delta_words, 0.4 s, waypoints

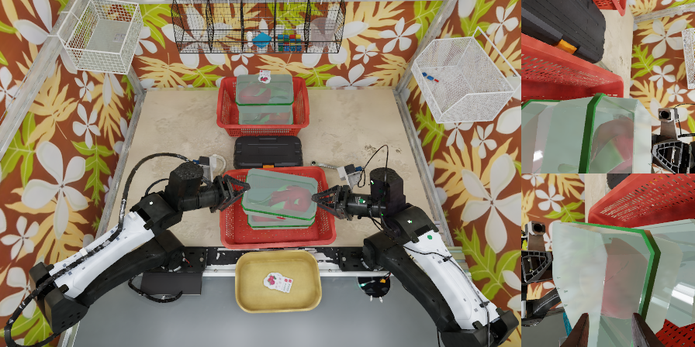R 152 707 311, -86 41 29, 43 90 -1, 34. L -60 697 337, 80 46 37, 47 -88 7, 46. Camera 887, -1 87 49, 100 1 0

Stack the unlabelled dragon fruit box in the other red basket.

R right 6 up 12 away 16 tipaway 4 ccw 2 close 3 L right 2 up 4 near 4 ccw 6 tipright 1 close 5
